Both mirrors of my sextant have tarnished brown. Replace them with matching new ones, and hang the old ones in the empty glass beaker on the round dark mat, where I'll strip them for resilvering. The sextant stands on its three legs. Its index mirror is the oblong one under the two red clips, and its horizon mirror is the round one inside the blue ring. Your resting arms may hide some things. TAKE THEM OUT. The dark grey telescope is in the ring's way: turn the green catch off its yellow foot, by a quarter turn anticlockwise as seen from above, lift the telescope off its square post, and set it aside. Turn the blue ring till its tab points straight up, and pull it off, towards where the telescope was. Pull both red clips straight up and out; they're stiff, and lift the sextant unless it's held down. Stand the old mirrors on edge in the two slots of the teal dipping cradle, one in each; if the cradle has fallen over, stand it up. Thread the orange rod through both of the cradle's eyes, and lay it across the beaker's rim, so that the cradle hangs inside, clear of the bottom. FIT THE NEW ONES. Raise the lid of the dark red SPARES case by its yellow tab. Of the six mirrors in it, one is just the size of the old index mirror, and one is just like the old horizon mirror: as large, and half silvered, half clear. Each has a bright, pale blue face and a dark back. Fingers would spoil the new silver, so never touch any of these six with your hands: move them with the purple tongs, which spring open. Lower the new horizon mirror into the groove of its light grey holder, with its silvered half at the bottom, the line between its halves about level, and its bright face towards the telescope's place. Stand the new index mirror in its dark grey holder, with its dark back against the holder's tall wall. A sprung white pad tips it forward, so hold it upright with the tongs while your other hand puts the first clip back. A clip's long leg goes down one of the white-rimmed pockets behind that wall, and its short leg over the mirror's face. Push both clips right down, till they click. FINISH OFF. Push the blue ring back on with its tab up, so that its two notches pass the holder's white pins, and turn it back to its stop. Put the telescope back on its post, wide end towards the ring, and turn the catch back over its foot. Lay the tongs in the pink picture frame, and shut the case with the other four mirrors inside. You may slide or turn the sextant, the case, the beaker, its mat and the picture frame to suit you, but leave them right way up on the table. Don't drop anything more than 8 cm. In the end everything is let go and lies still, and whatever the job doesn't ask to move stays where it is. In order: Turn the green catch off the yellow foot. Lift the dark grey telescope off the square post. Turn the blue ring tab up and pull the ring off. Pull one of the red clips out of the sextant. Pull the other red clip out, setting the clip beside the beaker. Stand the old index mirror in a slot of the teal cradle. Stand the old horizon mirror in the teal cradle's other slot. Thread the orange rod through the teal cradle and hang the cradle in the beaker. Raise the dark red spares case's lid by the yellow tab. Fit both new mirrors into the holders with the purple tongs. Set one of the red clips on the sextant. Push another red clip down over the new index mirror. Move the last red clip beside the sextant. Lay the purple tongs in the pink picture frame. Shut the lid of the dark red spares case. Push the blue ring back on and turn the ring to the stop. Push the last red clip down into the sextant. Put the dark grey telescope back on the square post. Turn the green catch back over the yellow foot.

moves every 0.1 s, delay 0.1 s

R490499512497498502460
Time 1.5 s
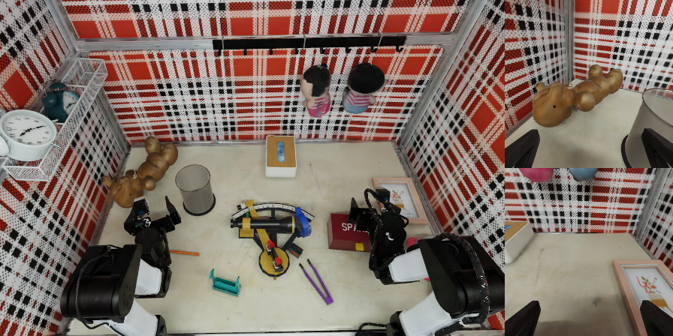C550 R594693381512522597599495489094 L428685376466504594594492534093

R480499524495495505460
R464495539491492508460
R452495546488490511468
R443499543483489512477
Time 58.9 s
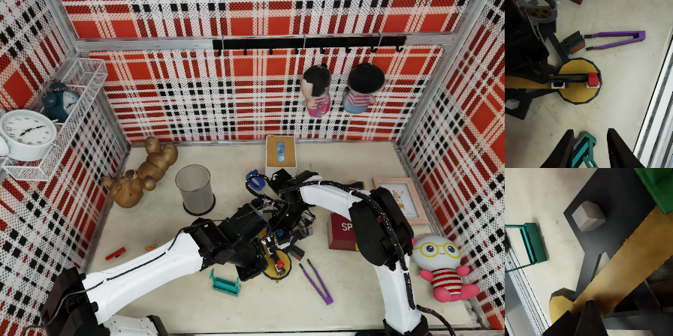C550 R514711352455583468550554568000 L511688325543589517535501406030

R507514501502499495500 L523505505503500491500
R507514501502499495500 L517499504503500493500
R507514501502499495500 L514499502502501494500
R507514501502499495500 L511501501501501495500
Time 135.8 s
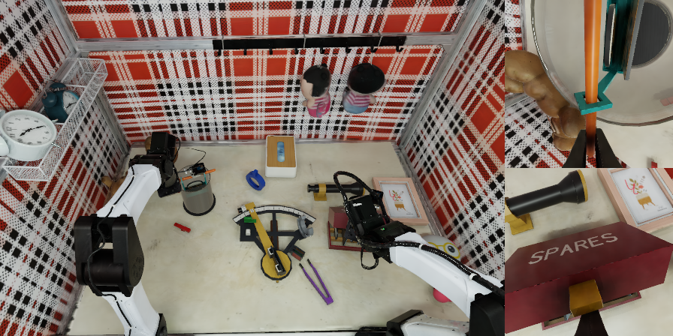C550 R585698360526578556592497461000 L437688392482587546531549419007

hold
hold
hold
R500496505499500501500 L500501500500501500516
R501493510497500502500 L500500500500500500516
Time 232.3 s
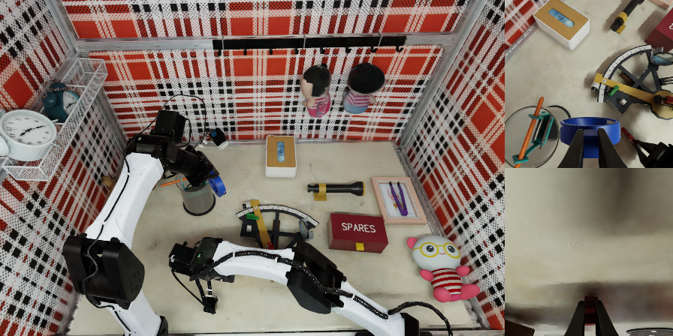C550 R480721337507593536402500519011 L479660379551579535558499419012

R503446504496507512490
R506443504492512517490
R508448503488515519490
R510462499484516518490
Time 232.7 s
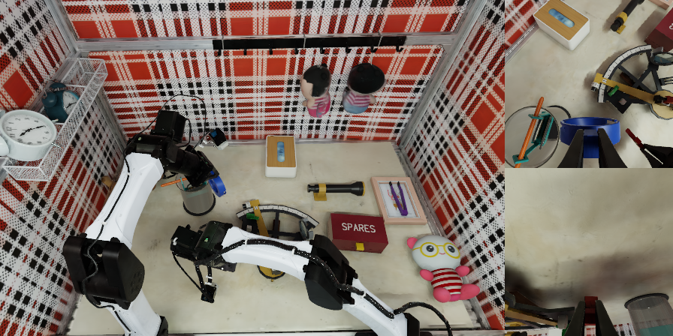C550 R481704340498594534404488526011 L479660379551579535558499419012

R512475495482516516490
R511483492480515516490
R510483491480515517490
R507479491480516519490
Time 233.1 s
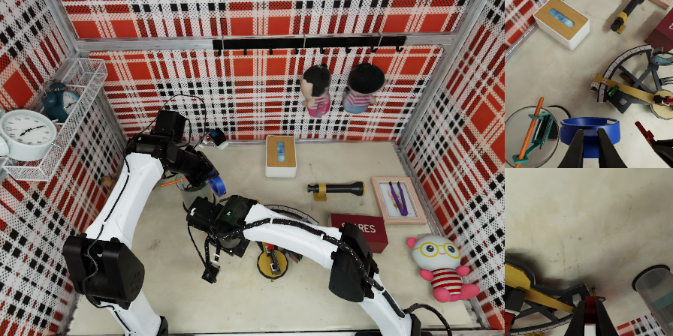C550 R487693343488596524412478543011 L479660379551579535558499419012

R504476492480516521490
R502476492480515522490
R501477491480515522490
R501479490480514522490
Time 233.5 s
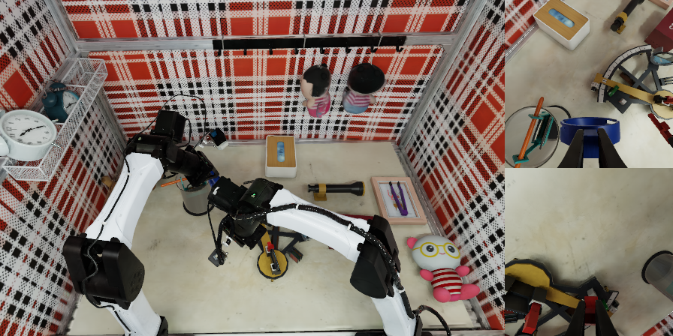C550 R492685343475596511425473561011 L479660379551579535558499419012

R499479490480514523490
R500479490479513523490
R499478491479513524490
R500479490479512524490 L508511492500505501490
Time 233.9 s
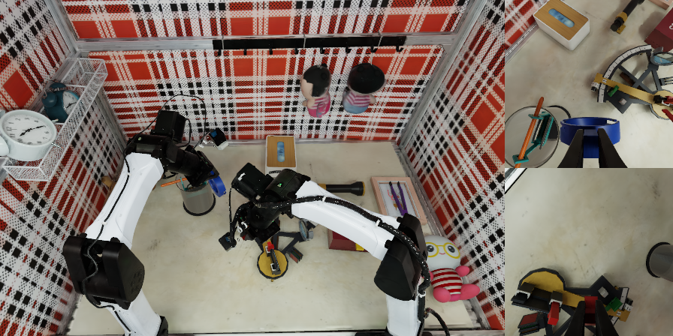C550 R498679342459591501441473576011 L479660379551579535558499419012

R500480489479511525490 L517522484500510501490
R501481488479510526490 L525538470500516501490
R501481488479510526490 L533544459500521501490
R502482487479509527490 L533539456503523499490
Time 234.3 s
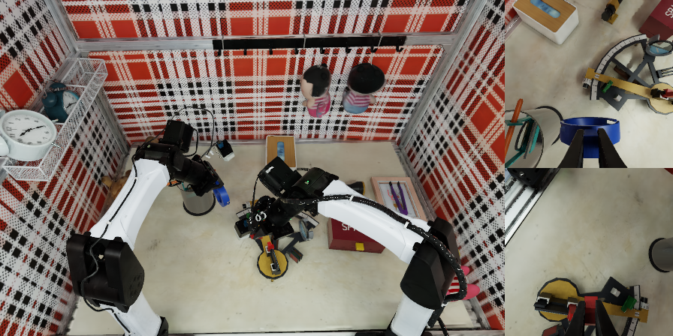C550 R504675341443582494458478588011 L483670374551581528551497414012

R503483487479508527490 L531533458505523497490
R505488484479506528490 L524526465506520496490
R507491484480505529490 L520521470505517496490
R509500481481503528490 L514509482505512496490
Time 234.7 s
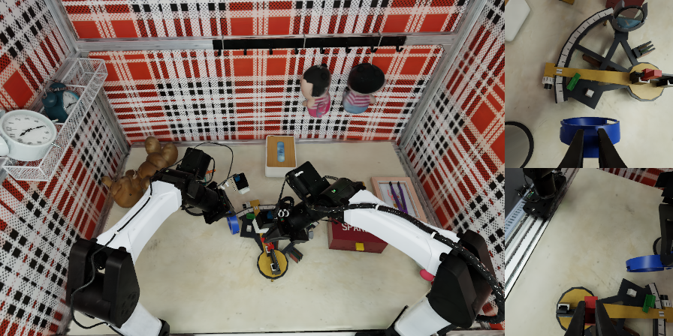C550 R511674337427568488473488596011 L490683360555582516533497406012

R510506480482502528490 L509501490504507496490
R504511483487500524490 L506496495503504496490
R499512488491498520490 L504496495502503496490
R492500495497496515490 L503498493500503497490
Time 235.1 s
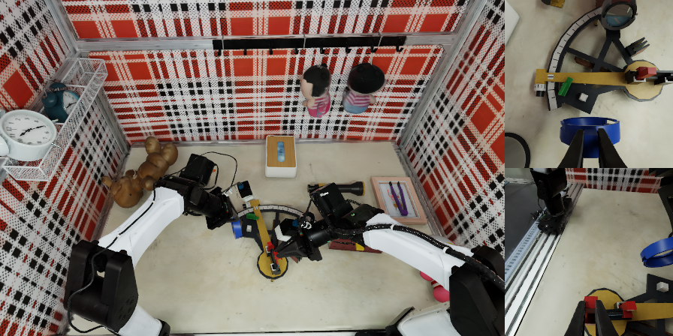C550 R518682331416552484482501598011 L492685358557581516527500404012

R490492499499496512490 L503499492500503497490
R490489500500496510490 L502499493499502498490
R492492499498497508490 L502499495
R494494498497497506490 L501499498
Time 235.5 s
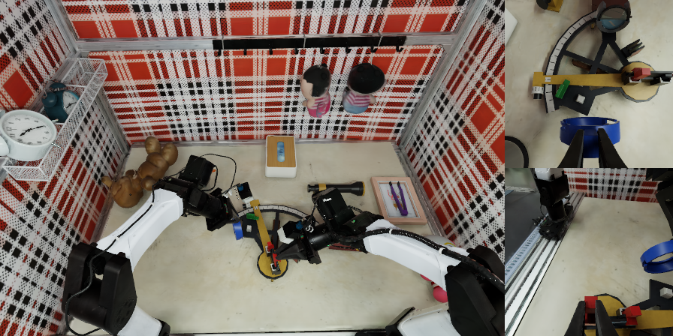C550 R517682331413546484481499598011 L493684357559580515525500403012

R495496497497497505490
R496498497497497504490
R497500498497498503490
R498502498
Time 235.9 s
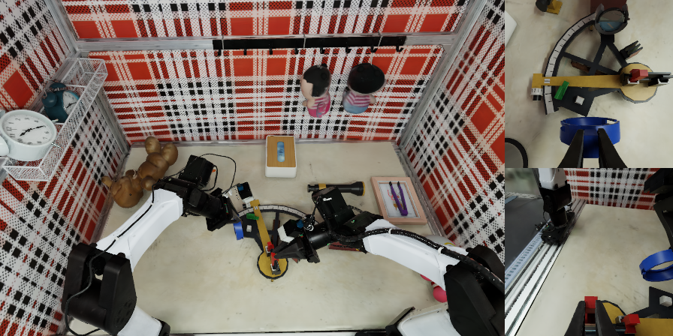C550 R516681330411542481479499598011 L493684357559579515525500403012

R500502499
hold
hold
hold
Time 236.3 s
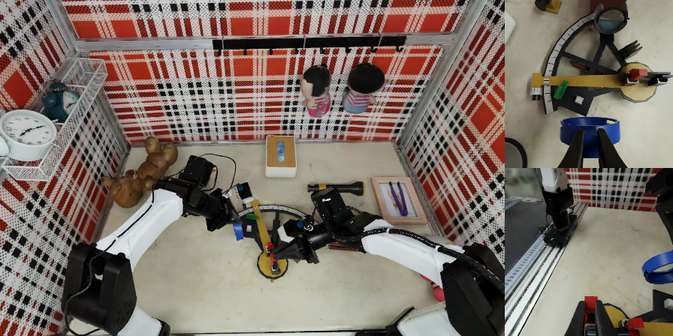C550 R516681330411540480478501598011 L493684356559579514525499403012

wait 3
R502503501502500499490
R503504502
R504507503503500500490
R505509502
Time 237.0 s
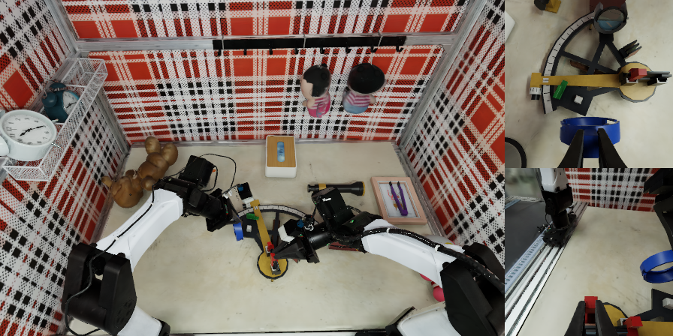C550 R516681331411540480479500598011 L493684356559579514525499403012

R504511501
R501510501
R501508501
R501508501503500501490
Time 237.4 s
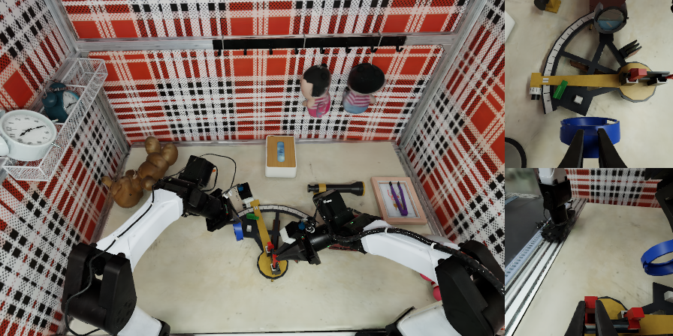C550 R517685331411541481479501598011 L493684356559579514525499403012

R501504501503500501490
hold
hold
hold
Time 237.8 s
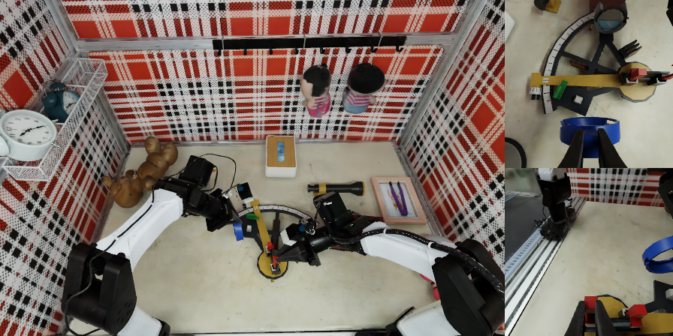C550 R518686331411541481480500598011 L493684356559579514525499403012

hold
hold
hold
hold
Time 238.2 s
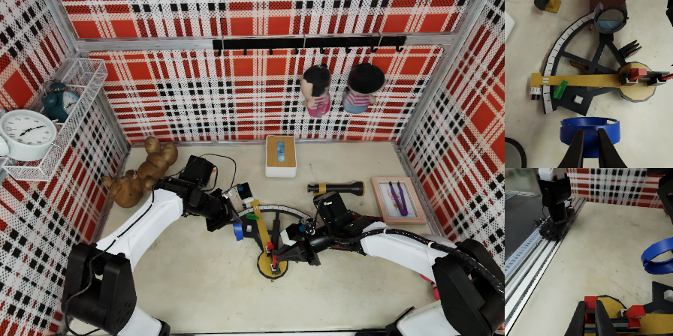C550 R518686331410541482479499598011 L493684356559579514525499403012

hold
R501503500
R501506501
R501509501
R501511501
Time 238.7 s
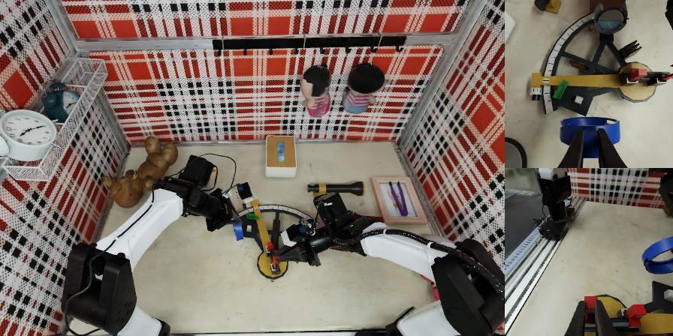C550 R518687331410541482479498598011 L493684356559579514525499403012

R501512501
R501512501
R501513502
R501514502
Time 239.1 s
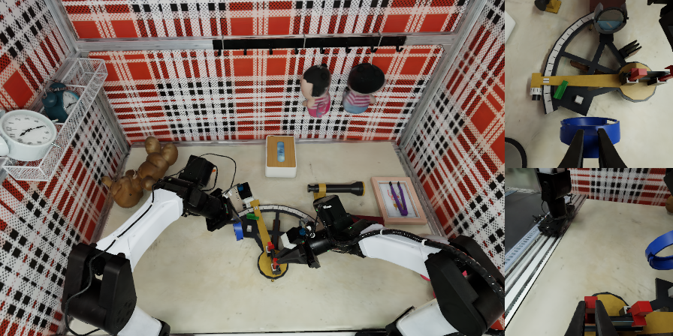C550 R518690331410540481479498598011 L493684356559579514525499403012

R500510502
R500507501
R500505501
R500504501
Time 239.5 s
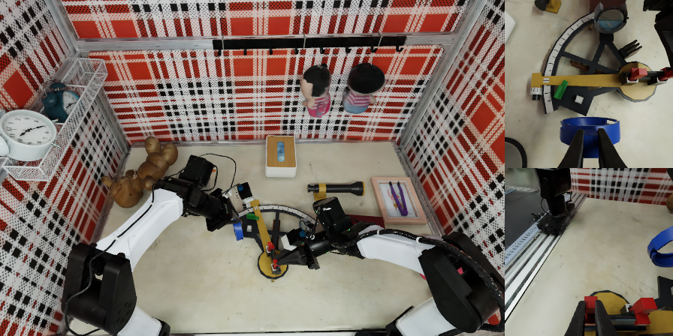C550 R518692331410540481479498598011 L493684356559579514525499403012

R500503501
R500503501
R500503501
R500503501
R500502501
R500502501
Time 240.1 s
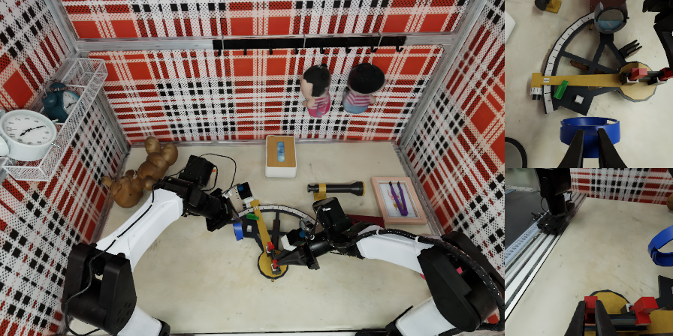C550 R518693331410540481479498598011 L493684356559579514525499403012

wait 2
R500508501
R500516500
R500522500
R501526500
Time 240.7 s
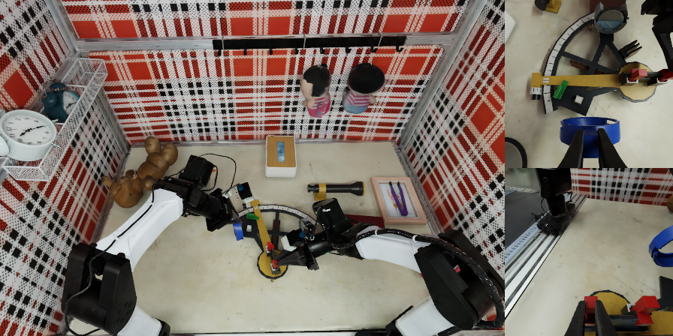C550 R518693331409538481478497598011 L493684356559579514525499403012

R503526500500501497490
R503526501500502494490
R504526501500503492490
R505526501500504491490
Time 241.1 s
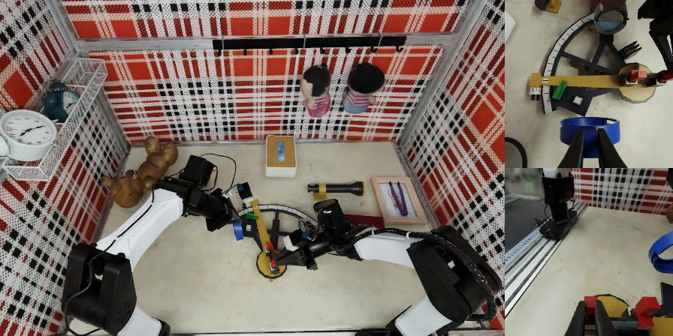C550 R517693331408532479476496597011 L493684356559579514525499403012

R505515501500504491490
R505504501500504490490
R505504501500504490490
R505504501500504491490
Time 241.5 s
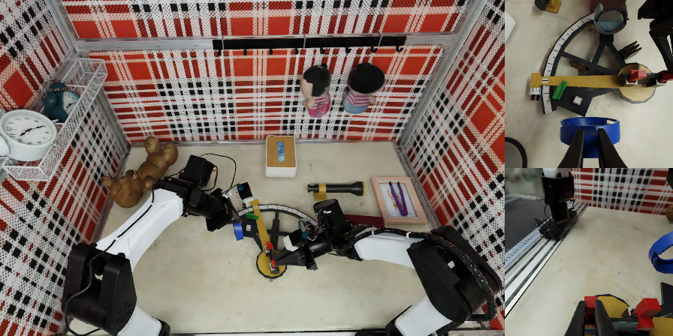C550 R517693331408533479477496597011 L493684356559579514525499403012

R504505500500503493490
R503505500499502494490
R503505500499502495490
R503505500499502495490
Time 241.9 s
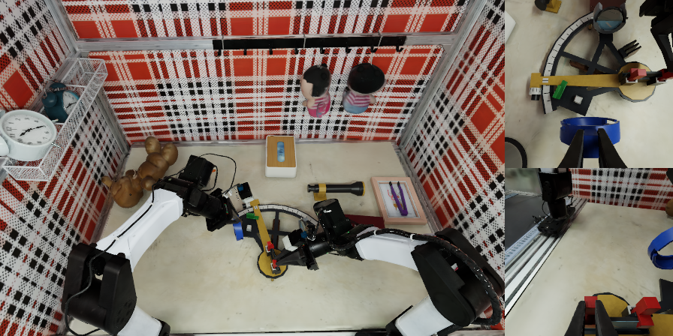C550 R518693331409536480478497597011 L493684356559579514525499403012

R503505500499502495490
R502504501500502496490
R502504501500501497490
R502504501
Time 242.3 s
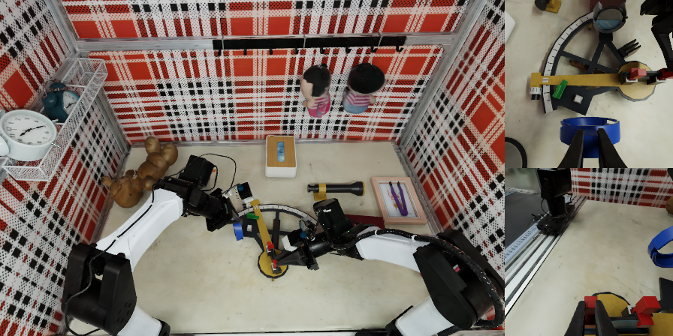C550 R518693331409538481478497598011 L493684356559579514525499403012

R502504501
R501504501
R501503501
R501503501
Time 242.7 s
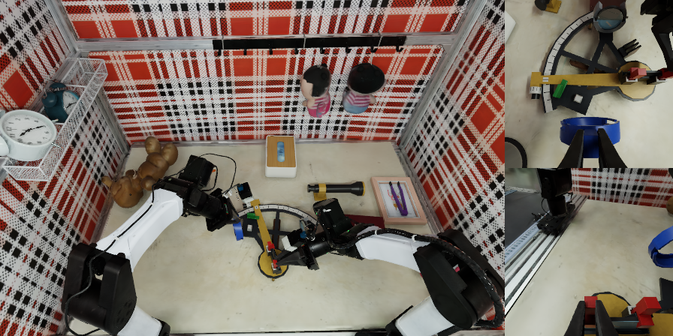C550 R518693331409538481478496597011 L493684356559579514525499403012

R501503501
R501503501
R501503501
R501503501
R501503500
R501503500499501499516
R501503500499501499516
R501503500499501499513
R495489496500496507500
R492483495500494510500
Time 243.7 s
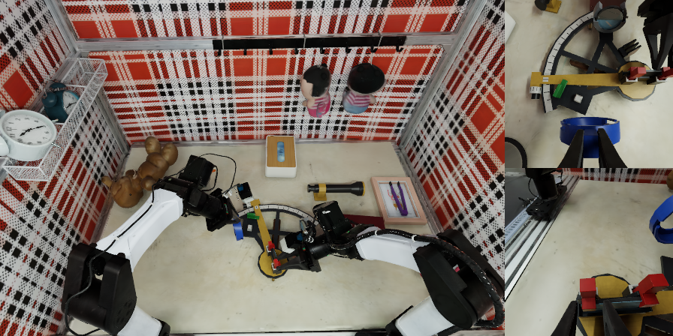C550 R520699332414548486484500599025 L493684356559579514525499403012

R492482495500494511500
R493483494500494510500
R493484494499494510500
R495486493498494508500
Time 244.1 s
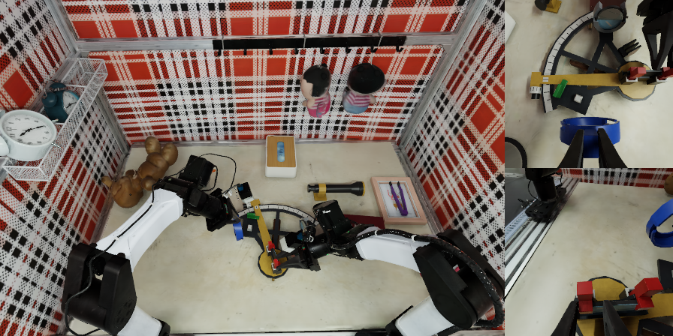C550 R520698333412546486483498599025 L493684356559579514525499403012

R496489494498495506500
R497492495499497504500
R498494497499498503500
R503484501
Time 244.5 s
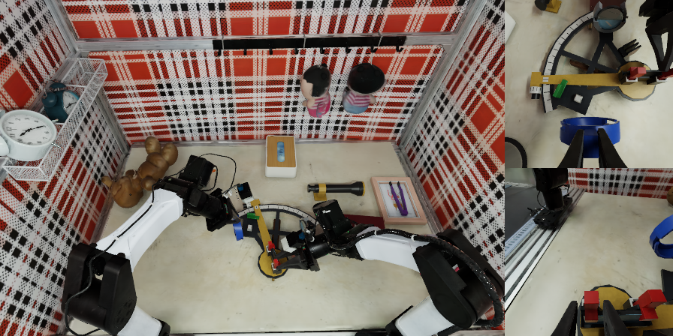C550 R519696331411541482480498598025 L493684356559579514525499403012

R509474503
R511468507501500499500
R512466510502501498500
R513471524502503494532
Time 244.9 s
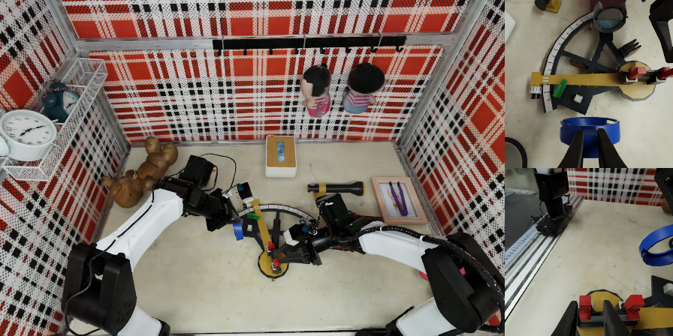C550 R520688334410539483480497598025 L493684356559579514525499403012

R514476536502506491532
R517482551503508487517
R520493557502510483500
R527504559501510479500 L507489508501497499490
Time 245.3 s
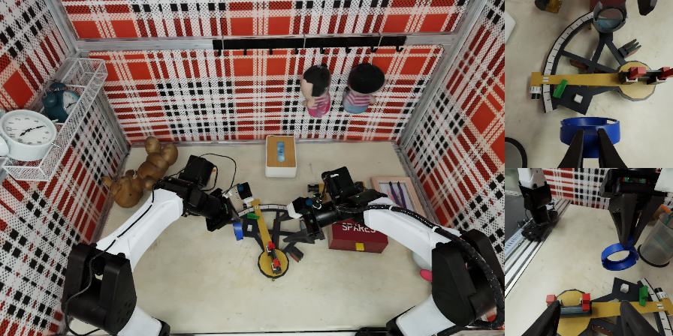C550 R522676349410542490485491598057 L493684356559579514525499403012

R532509559500511478500 L514477517501494499490
R538513557500510477500 L525461526503491498490
R542517554499509476500 L530453531504489498490
R547522550498508475500 L533455529506490499490
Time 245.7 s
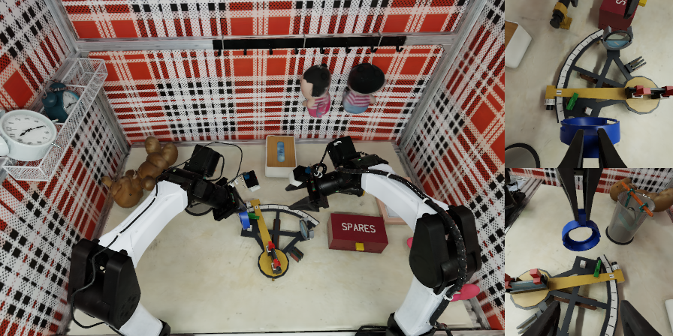C550 R529673372416555502495488599057 L499675363560577520528504404012

R551527547498508475500 L534460526507492500490
R555532542496507475500 L534480518507496502490
R558536538495506475500 L534497512507500504490
R561540533493504475500 L535523500504503505490
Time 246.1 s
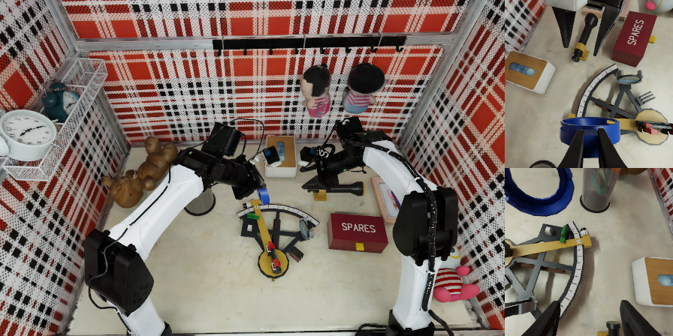C550 R542678391428569511502486599057 L513662370561573530530513406012

R563544527492503475500 L537538494503505505490
R561548518490502476500 L535549485499504503490
R557550511488501477500 L532557479495503502490
R543548501486500481500 L527555477492500500490
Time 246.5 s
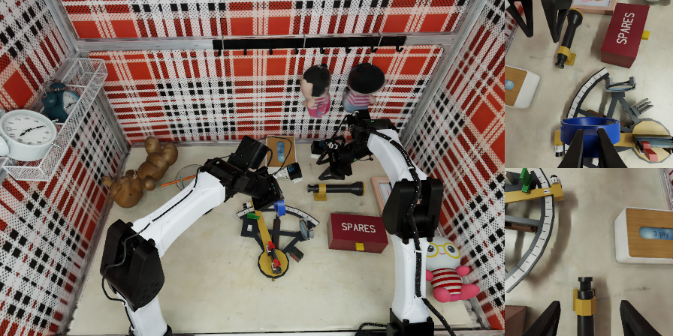C550 R558688406442581513505487599057 L525673365559577524522514403012

R531545495486499484500 L524549477491497499490
R519532487488498488500 L521535484492496497490
R513519486491498491500 L520525489493495497490
R510509487494499493500 L513514497496495497490
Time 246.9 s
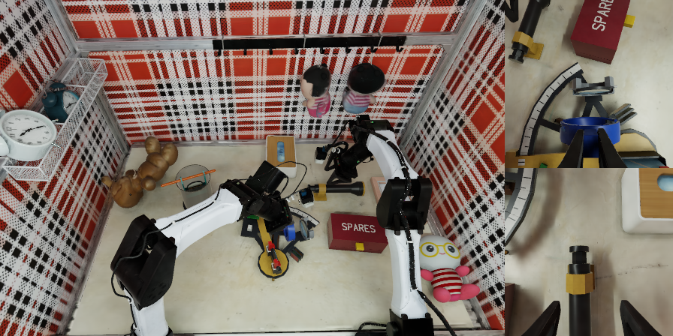C550 R566700408451587507505495600057 L532688356558580515520504402012

R508506490495499494500 L507508500498496498490
R508506491495499494500 L501505501499497499490
R508505491496499494500 L500505501
R507507492496499495500 L499506500
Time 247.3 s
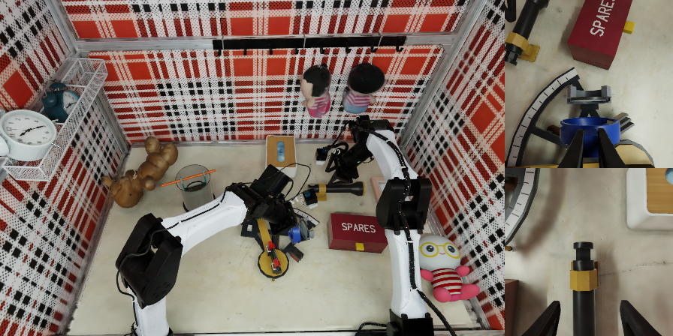C550 R567700407453588505504496600057 L535690356559579515523502403012

R504507493496500497500 L499506500
R502506495497500498500 L499505500
R501505497 L499503500
R500505498
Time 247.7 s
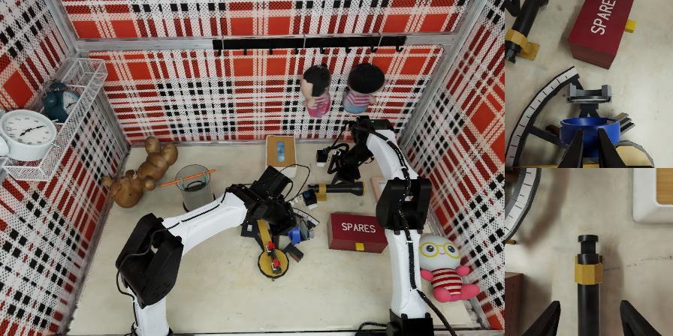C550 R569700406456590503504498600057 L535691356559579516524501403012

R500504499
R499502500
hold
R499499502
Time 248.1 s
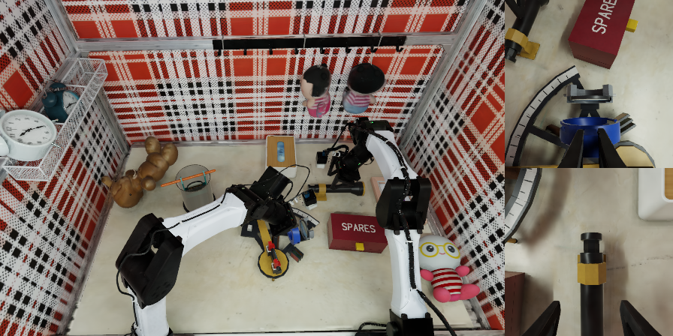C550 R569702405457590501504500600057 L535691356559579516525501403012

R499499501
R499499501
R499499502
R499498502
R499497502
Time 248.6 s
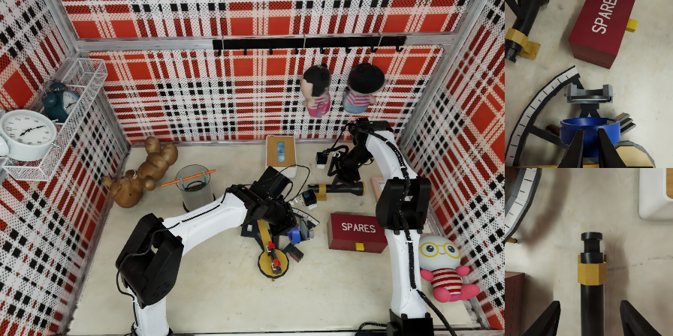C550 R569702405457590501504500600057 L535691356559579516525501403012

R499497502
R499498501
R494505502 L504502502
R488513503503500500500 L508504503499500500490
R483521502 L513504504
R479521502503500500500 L517501506
R481509508507500500500 L513499505
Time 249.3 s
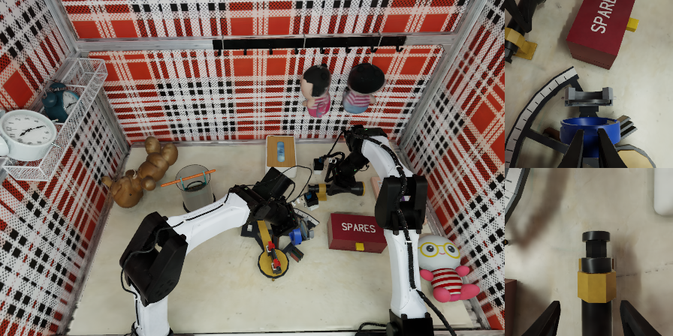C550 R567711404457590498503504600057 L537693356559579515524501403012

R484504510508501500500 L508499504
R491496509507501500500 L503499503
R495488508506501500500 L502499503
R497483507506501500500 L502499503
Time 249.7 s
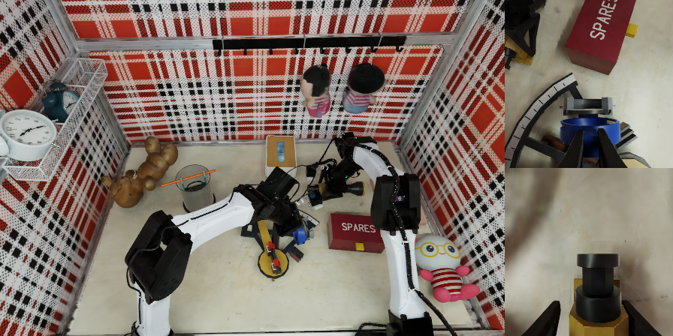C550 R563718404457590500503502600057 L539693356559579515524500403012

R498483504505501499500 L502499503
R498483503504500499500 L501499503
R498483502504500499500
R498484501503500500500
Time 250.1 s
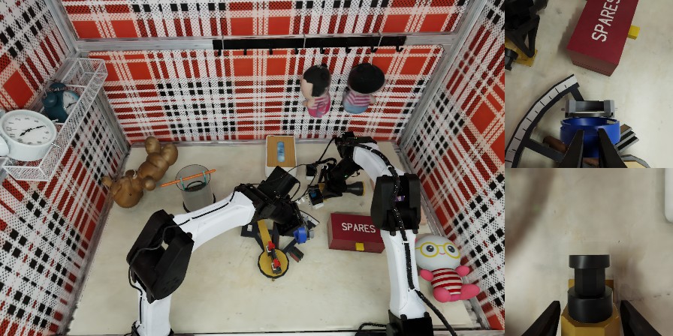C550 R562717406457590502504500600057 L539693357559579515524500403012

R498487501
R499494500
R500502498
R500504498
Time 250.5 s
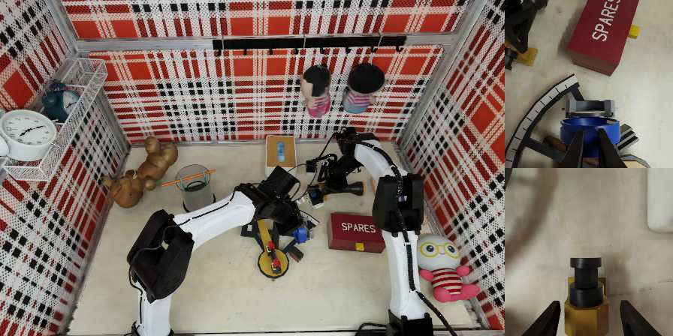C550 R562712406457590505504496600057 L539693357559579515524500403012

R500504498
R500504498
R500504499
R500504499
R500504499
R500503500
R500503500
R500503500
R500503500
R500503500
R500504500
R500505500
R500505500
R500505500
R500504500
R500505500
R500504500
R500504500
